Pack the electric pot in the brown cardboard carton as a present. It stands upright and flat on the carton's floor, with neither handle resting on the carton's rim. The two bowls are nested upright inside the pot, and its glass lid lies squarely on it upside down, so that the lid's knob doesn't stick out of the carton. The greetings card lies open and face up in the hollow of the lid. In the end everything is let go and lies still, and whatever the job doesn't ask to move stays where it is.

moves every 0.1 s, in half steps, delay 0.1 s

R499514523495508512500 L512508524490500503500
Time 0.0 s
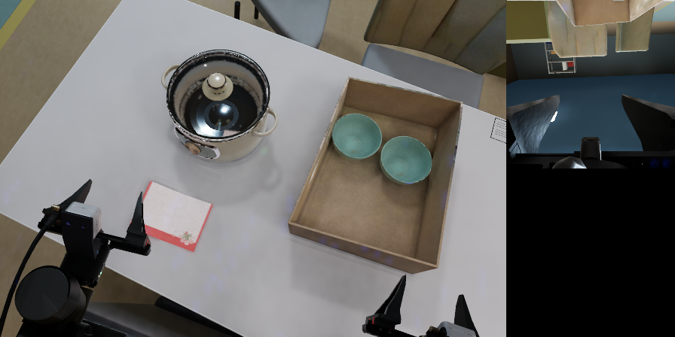C569 R566647260527513596404495527084 L442651296522516596403493523084

R498528547489516524500 L523516547480502504500
R505526555491526532492 L530504562484502503500
R510514558497530532492 L533490567490502501500
R508514560498530534491 L533498565486502502500
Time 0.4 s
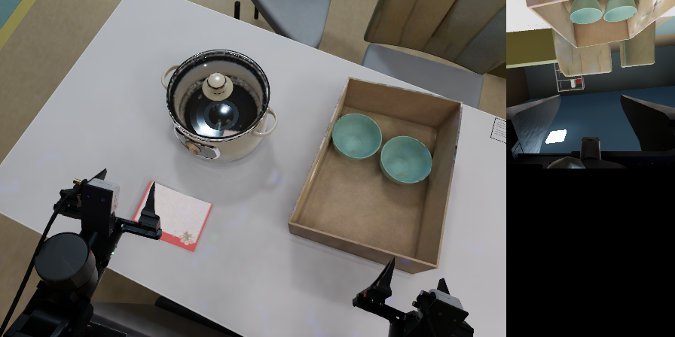C569 R564655268531528591408486536079 L446656303522533592404492526084

R504520561496528535495 L532504563482502502500
R504526560494528535493 L532512563478502503500
R501532558492528534495 L532518561476502503500
R501534556490526535493 L531524559474502504495
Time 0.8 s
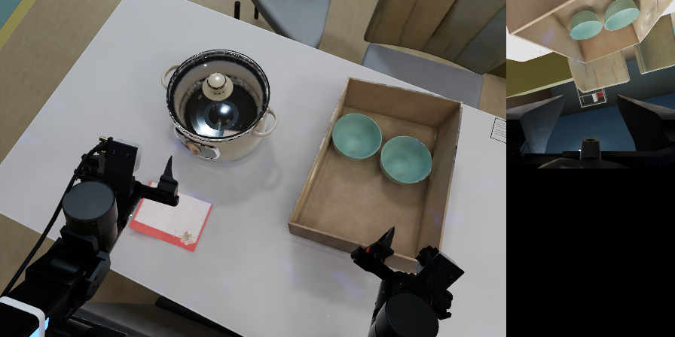C569 R564660280538541583420470551070 L452657316522545587404493527084

R500540554488526535495 L530526558474502504495
R500542552486526536493 L532526555474502504500
R499544551485526534495 L532526555472502504500
R497546551485526534494 L532528555472504504500
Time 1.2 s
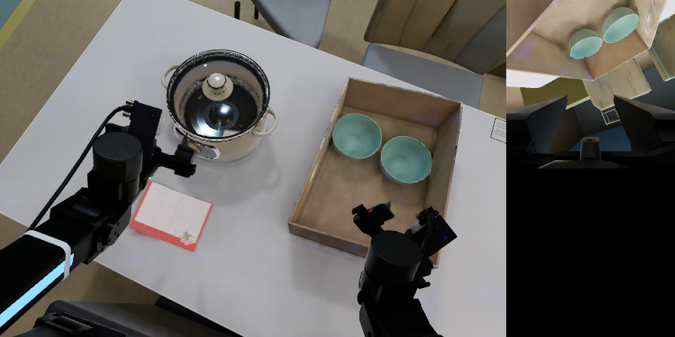C569 R564667292539556573436459565062 L457660328520559578404494529079

R497546551484526536500 L531530553470504505500
R496546549484524536493 L531532553470502505500
R496548547483524534495 L531532553470502505500
R496550547482524535493 L531534551470502505500
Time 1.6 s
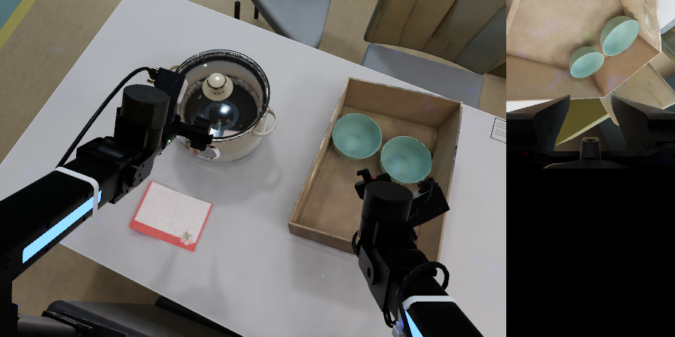C569 R563674303536570562456454577054 L463663341519571567405496531079

R494550548482524535495 L530534549470502505500
R496550547482524535494 L530534549468502506495
R495550545482524535500 L530534549468504506495
R495550545482526535493 L529536547468504504500
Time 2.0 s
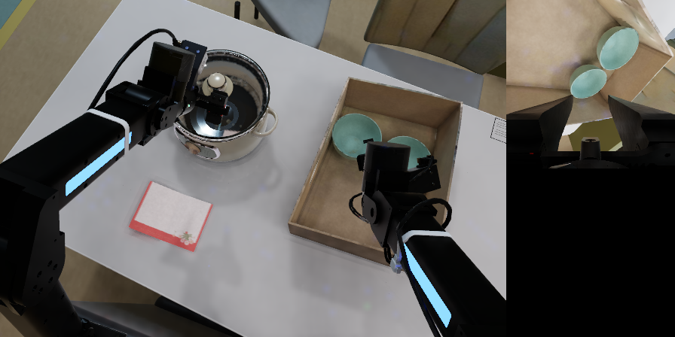C569 R562681315527582551478454586047 L469666353517582555406497533076

R493552544480526536495 L529538546468502506500
R492552542480524536493 L529538546468502506500
R493552540479524534495 L528538544466502506500
R495540518484516522500 L516532518476502503500
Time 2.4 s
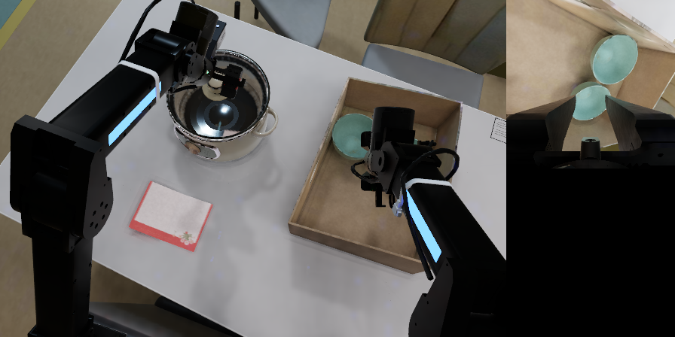C569 R561689326515590540501459591038 L476669366515590541406500534075

R497540511486512517500 L505528496482502503500
R498540520488510514500 L504520499488502502500
R498544521488512514500 L506518505490502501500
R501534502488508510500 L503520497492500500500
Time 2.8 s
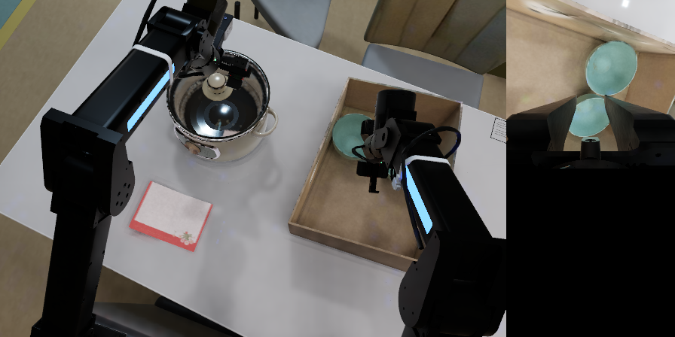C569 R561694332507593535512464593037 L478671369514593534406501534075

R501532497491504505500 L500520494492500500500
R503532503494502502500 L501516496
R503536503 L501516496
R504534499494502500500 L501516496
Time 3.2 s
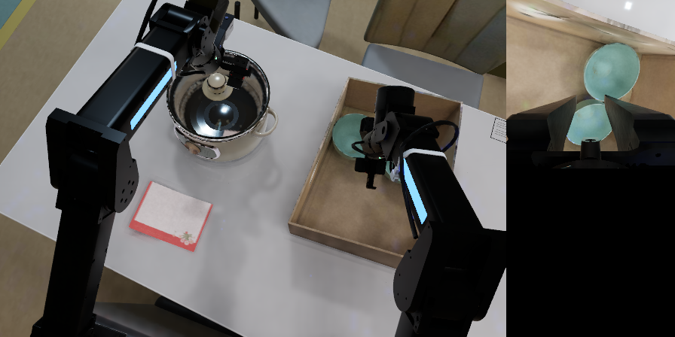C569 R560697334504594533515467593037 L478672369513594532406501534075

R504528501 L501516496
R504528501 L501512496
R504530499 L499506498
R505530496
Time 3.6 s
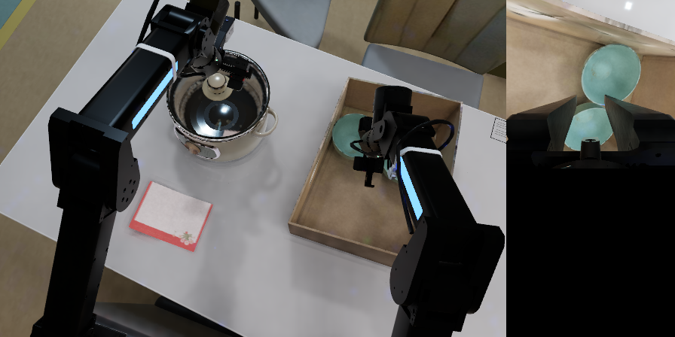C569 R561700336504594533515467593037 L478673369513594530406502535075

R505524494
R504518492
R503516491
R503516491
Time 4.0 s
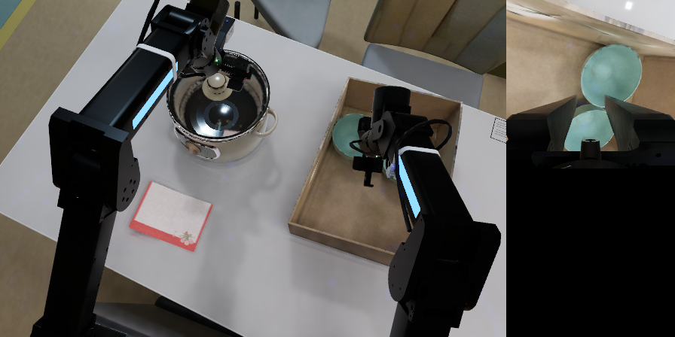C569 R561701337504594533515467593037 L478674368513594530406502535075

R503516491
R503518491
R504514492
R503508495
R504502499
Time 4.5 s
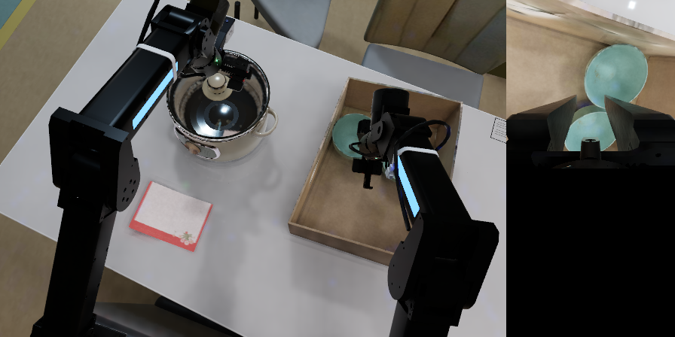C569 R561703336504595531516469594037 L478674368513594530406502535075

hold
hold
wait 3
R494528500496500501500 L493518498499498503500
R490554501490500503500 L484538497495498504500
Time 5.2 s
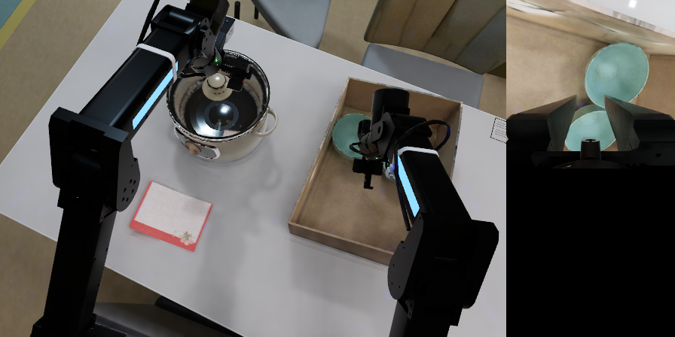C569 R561704336505595530516469594037 L478674368513595530406502535075

R490562501490500503500 L489546505
R491554505 L496546514
R495532510 L502530514
R497520509 L506512513
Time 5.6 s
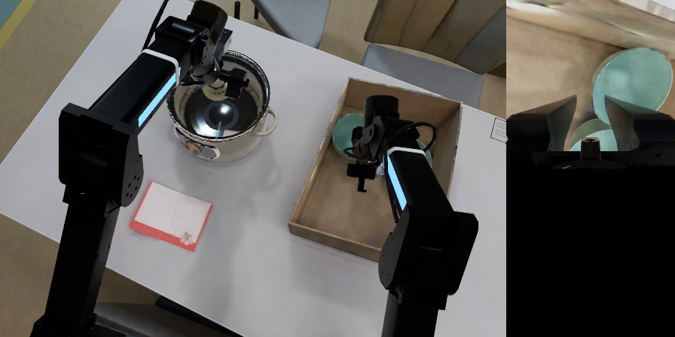C569 R560714336504597525516474595037 L476683368512596526406502533075

R496508508502500499463 L505498511504500499460
R497500505502500499463 L504496507502500499460
R497498503500500500478 L504498505502500499460
R496500501 L499500503501500502460
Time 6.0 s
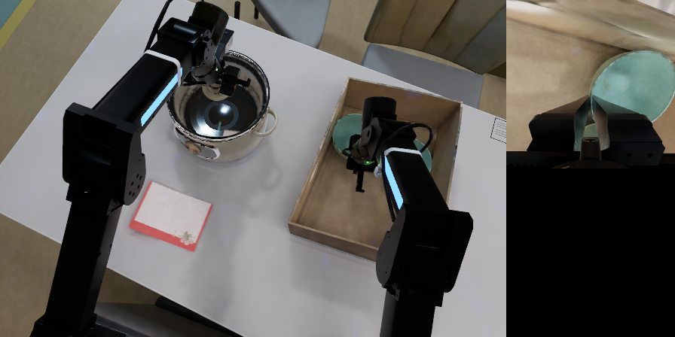C569 R560716337504597526516474595004 L477684370513595527406503534042

L499500503501500502460
L499500503503500501460
R499468496 L498480501
R502436493 L498462501
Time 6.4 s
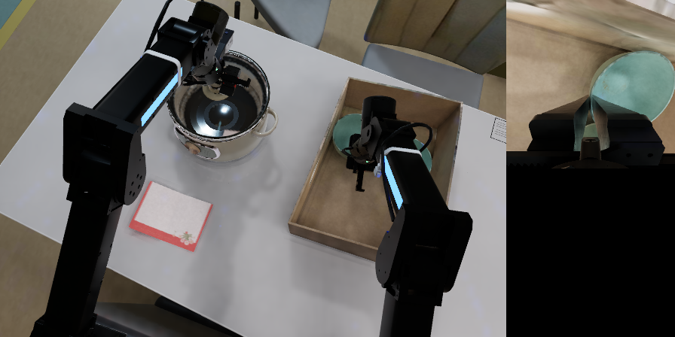C569 R560716337504597525517474595004 L477684370513595527406503534042

R504398492 L495442489
R507376496 L492424481
R505420494 L494436487
R501468497 L502454506508500498490
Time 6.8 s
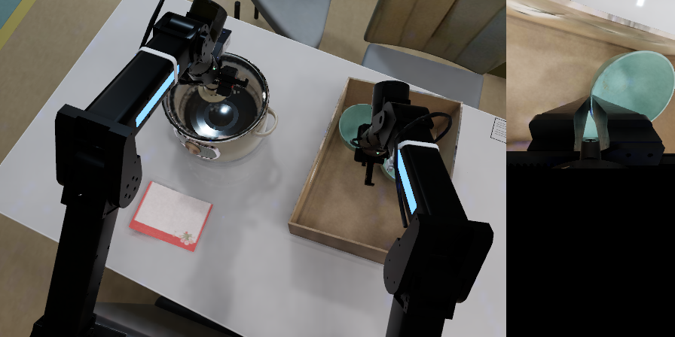C569 R561699336505597526516474595004 L475679366511597524406502533042

R499498496 L504470513508500498490
L504474511508500498490
L504476513508500498490
L504476513508500498490
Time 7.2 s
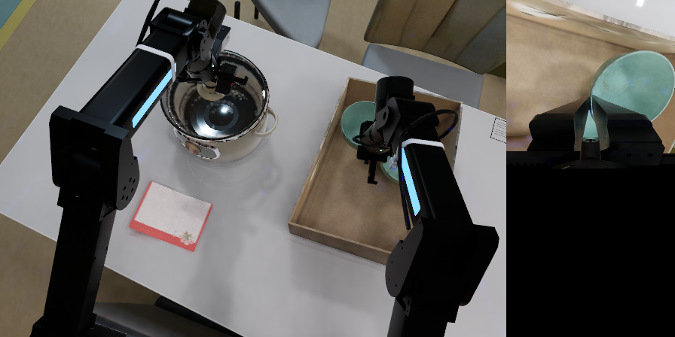C569 R561697335504597525516474595004 L475677365511597524406502533042

L504478511508500498490
L502482508
L502486506
L501494502
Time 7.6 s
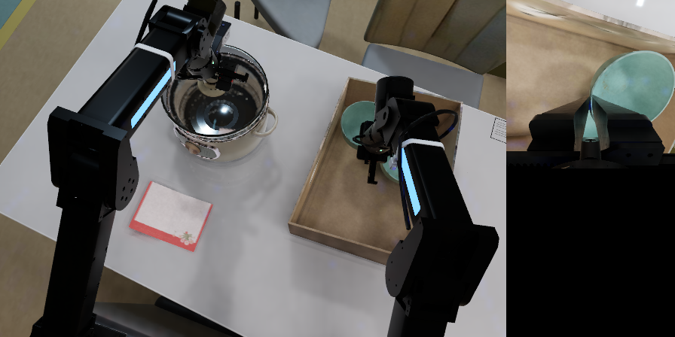C569 R561697335504597525516474595004 L476675367511596527406502533042

hold
hold
R511498496503516501496 L480488498500496500490
R524498490503532501496 L463476495500492500490
R534498487502544499496 L439478494500490500490
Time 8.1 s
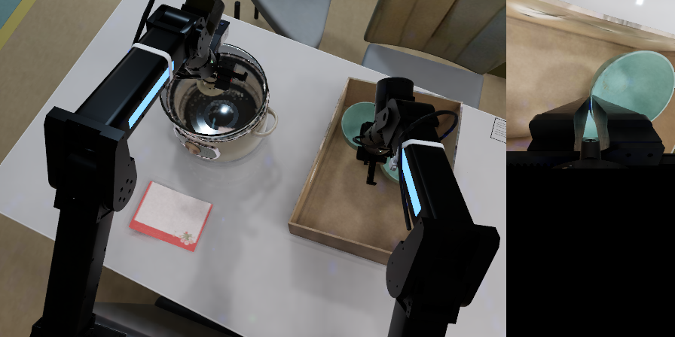C569 R561697334505597525521475594004 L474673366511596527405502532042

R540496488501548497496 L429490493500490500490
R541498485501548497496 L426502492499490498490
R538498486501548497496 L428504491499492498490
R536496487501548497496 L432500492499492498490
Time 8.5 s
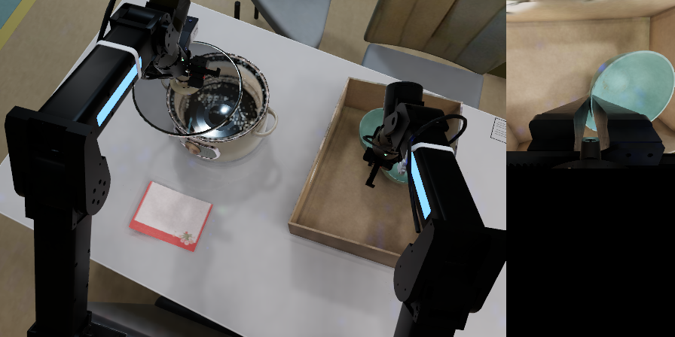C569 R567697331512597523547474584004 L460671365508596528403501524042

R537496484499546498496 L433498494501492497490
R538498480499546498497 L434498491501494497490
R538500480499546498496 L432500490501494497490
R533516484499538498496 L432500492501492497490
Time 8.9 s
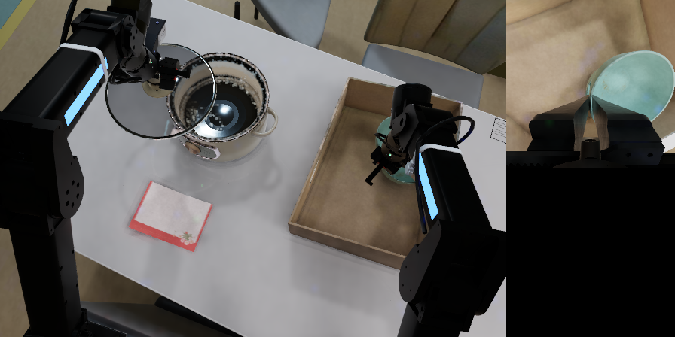C569 R572697329519596519569473568004 L446671363507596529402502518042

R527532485497528499496 L433500494501492497490
R521552487497516499496 L432500492499492498490
R515566487497508499496 L432500492499494498490
R508554493 L434502491499494498490
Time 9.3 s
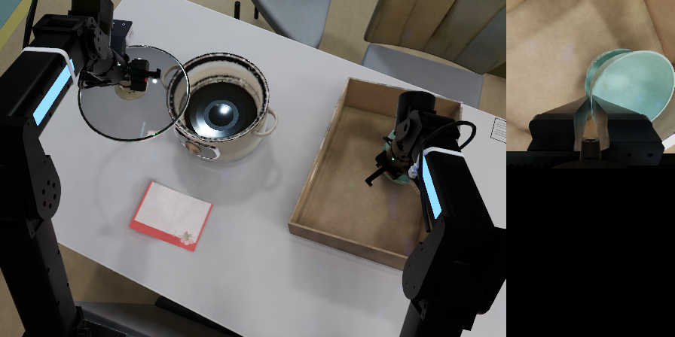C569 R576703326522596516578473556004 L431671362505596529401502511042

R506540498 L436504490501494497490
R504520501 L445512492501492497490
R503510497 L452518494501492497490
R505504494497500499534 L465532496501494497490
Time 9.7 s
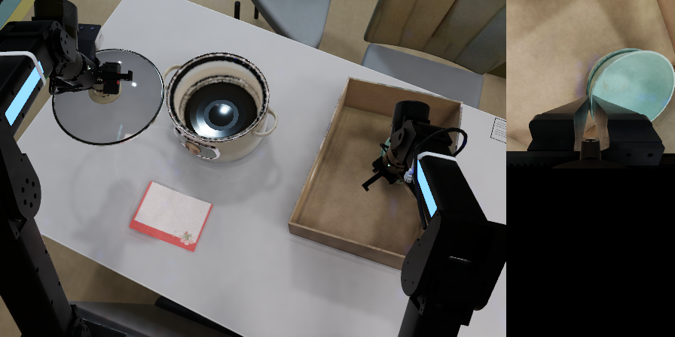C569 R576709327522596516578473556004 L418672360503595530400501504042

R503500495497500499534 L472542496499494496490
R503498495497500499525 L485558498499492496490
R503494495498500501506 L491572499499492496490
R503504497 L497582499499492496490
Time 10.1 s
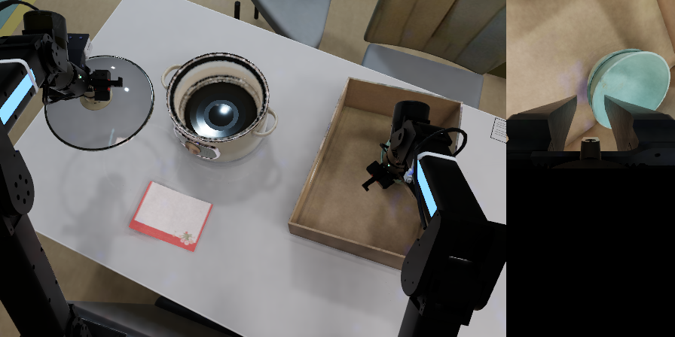C569 R576709327522596516578472556036 L413679359501595531400501500042

R503516497 L500582500499490498490
R503530497 L501582502499488498490
R501542496496500501500 L501582502500490500490
R501536496 L500582500499490498490
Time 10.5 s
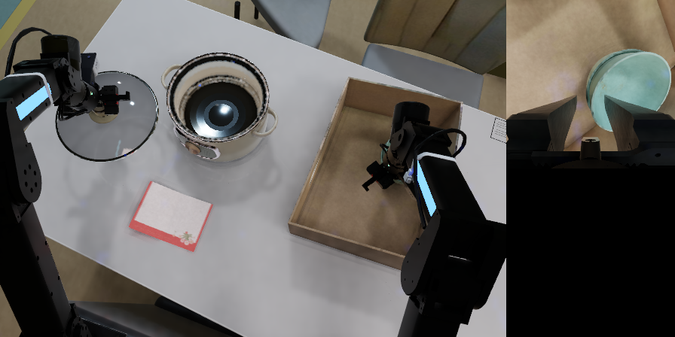C569 R577711327522596517579472555037 L412693359500595530400502493042

R501526496 L500582500499490498490
R501514497499500503463 L500582500499490498490
R501510497499500503463 L502582499500490500490
R501508496496498501477 L503568497500492500490
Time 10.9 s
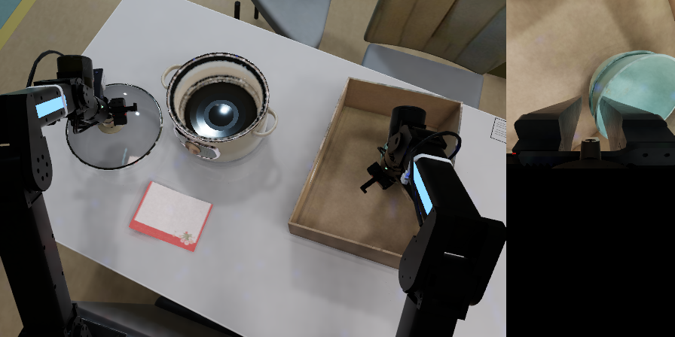C569 R577714327522596516579473555016 L411707359498595530401502487042

R498508494496498501491 L503556495
R498508494496500501491 L501544497
R498508494496500501491 L501540497
R498488492 L503528495
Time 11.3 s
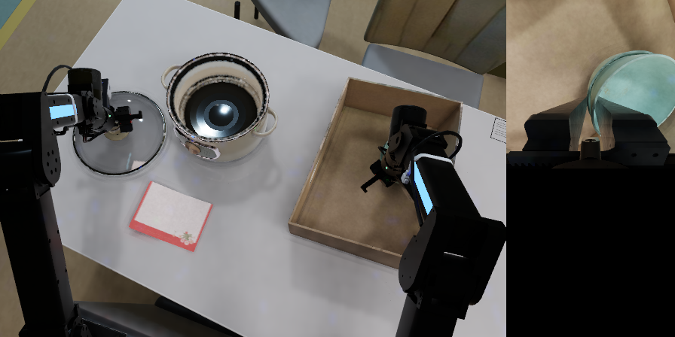C569 R577714327522596516579473555010 L411716359497595531401502485042

R498468492 L503516497
R489446478498492501491 L504510499500500500523
R483428474502486499491 L503510497499500498522
R481428479504486499491 L505510496497500499519
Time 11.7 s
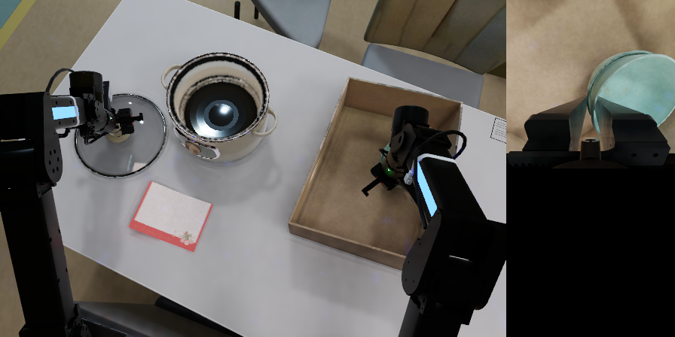C569 R576711324520597513579476557010 L411718359497595531401502485045

R479430479504484499491 L505508482493500498500
R477432472502484499491 L506500477493500498500
R478430471504484499491 L504492480494500500500
R474418464504480499491 L506448477
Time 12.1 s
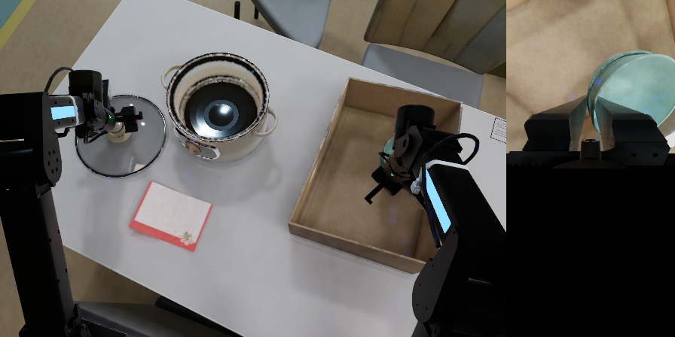C569 R572697317519597516572476565010 L411716359497595532401502485064

R467406456502476499491 L506410467
R465400454501476497491 L505388463
R464404452501476497491 L505390461
R480442470502484499491 L502444466493500498500
